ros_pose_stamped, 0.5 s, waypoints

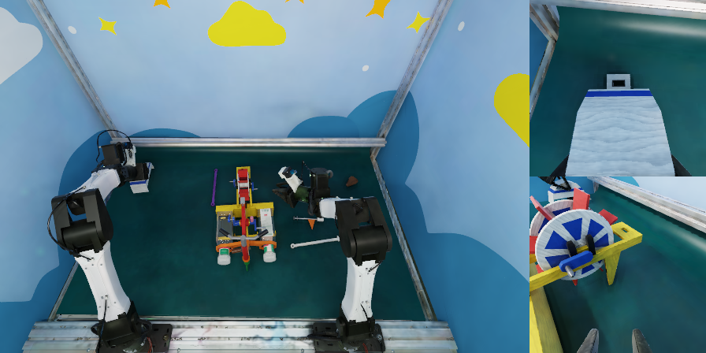R 474 -118 85, 48 81 -35, 86 -51 -1, 26. L 570 442 75, 67 8 -74, 13 -99 1, 60. Camera -99 -61 871, 63 -1 -78, -1 -100 0
right_pose: {position: {x: 0.4737, y: -0.1181, z: 0.0854}, orientation: {x: -0.716, y: -0.402, z: -0.493, w: 0.287}}
right_gripper: {position: 0.0259}
left_pose: {position: {x: 0.5696, y: 0.4425, z: 0.0750}, orientation: {x: -0.929, y: -0.060, z: -0.363, w: 0.020}}
left_gripper: {position: 0.0604}

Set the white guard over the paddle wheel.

right_pose: {position: {x: 0.4674, y: -0.1143, z: 0.1018}, orientation: {x: -0.648, y: -0.476, z: -0.559, w: 0.202}}
left_pose: {position: {x: 0.5799, y: 0.3850, z: 0.1480}, orientation: {x: -0.925, y: -0.065, z: -0.374, w: 0.033}}
left_gripper: {position: 0.0490}
